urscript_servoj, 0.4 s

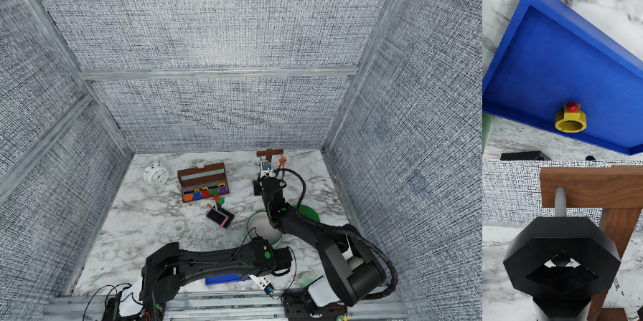R joints 25 89 43 28 19 6, 431 -161 179, 95 9 -29, 10 -100 1, 20. L joints -78 128 105 -77 -20 59, 133 -69 64, 30 22 -93, -64 77 -3, 26. Camera -61 -66 846, 66 -1 -76, -3 -100 -1
servoj([0.4395, 1.5565, 0.7521, 0.4956, 0.3239, 0.1027]) # right
rq_move(200) # right
servoj([-1.3638, 2.2278, 1.8375, -1.3442, -0.3425, 1.0329]) # left
rq_move(184) # left

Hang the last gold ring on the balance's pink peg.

rq_move(255) # right
servoj([-1.3644, 2.2173, 1.8285, -1.3704, -0.3337, 1.0499]) # left
rq_move(182) # left
